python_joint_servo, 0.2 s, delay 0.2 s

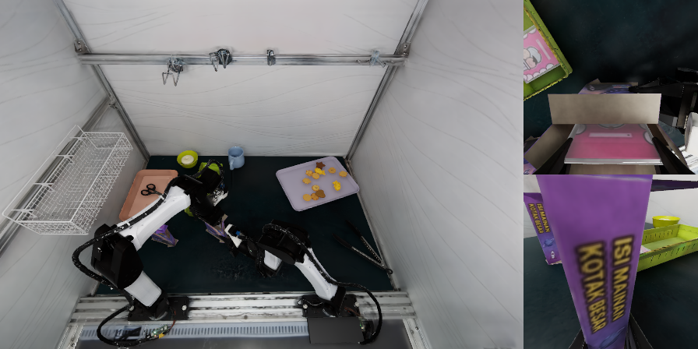R joints 56 132 39 87 -1 0, 263 97 46, 54 83 -12, 84 -54 0, 26. L joints -32 95 83 -69 0 3, 285 136 161, 13 -8 -99, -56 -83 0, 72. Camera -125 -41 927, 63 -2 -78, -2 -100 1
right.servo_j([0.980, 2.311, 0.673, 1.516, -0.015, -0.008])
right.gripper.move(0.026)
left.servo_j([-0.555, 1.659, 1.442, -1.201, -0.005, 0.055])
left.gripper.move(0.072)

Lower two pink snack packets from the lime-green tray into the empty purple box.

right.servo_j([0.980, 2.311, 0.673, 1.516, -0.014, -0.005])
right.gripper.move(0.021)
left.servo_j([-0.555, 1.677, 1.428, -1.167, -0.006, 0.055])
left.gripper.move(0.068)
